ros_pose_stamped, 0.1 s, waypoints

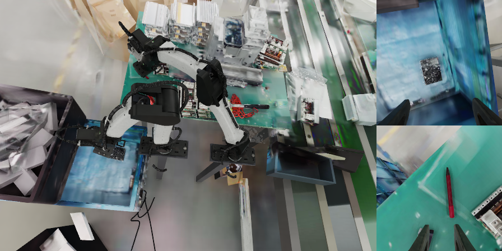R 331 291 70, 24 25 -94, 74 -67 1, 31. L 7 399 -22, 23 24 -94, 95 -26 16, 80. Camera -263 169 875, 40 -12 -91, 6 -99 16
right_pose: {position: {x: 0.3306, y: 0.2908, z: 0.0695}, orientation: {x: -0.900, y: -0.399, z: -0.165, w: 0.068}}
right_gripper: {position: 0.0305}
left_pose: {position: {x: 0.0071, y: 0.3994, z: -0.0215}, orientation: {x: -0.776, y: -0.607, z: -0.167, w: 0.026}}
left_gripper: {position: 0.0796}

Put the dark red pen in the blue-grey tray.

right_pose: {position: {x: 0.3558, y: 0.3060, z: 0.0689}, orientation: {x: -0.883, y: -0.420, z: -0.185, w: 0.092}}
right_gripper: {position: 0.0297}
left_pose: {position: {x: 0.0072, y: 0.3996, z: -0.0217}, orientation: {x: -0.777, y: -0.607, z: -0.168, w: 0.026}}
